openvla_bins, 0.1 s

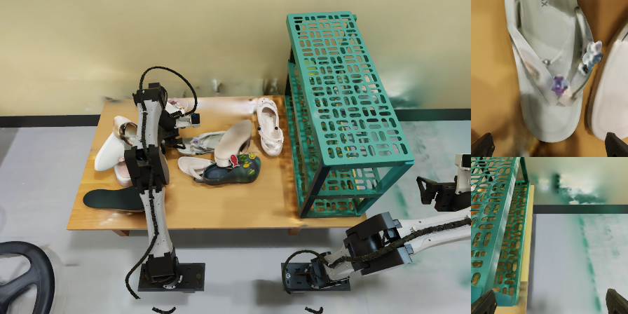R 527 61 731, 2 -45 89, 100 -2 -3, 93. L -202 -78 1085, 37 42 83, 11 87 -48, 93. Camera 981, -2 -50 -87

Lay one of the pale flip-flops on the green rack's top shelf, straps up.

128 128 128 128 128 128 255 129 131 132 127 128 128 255
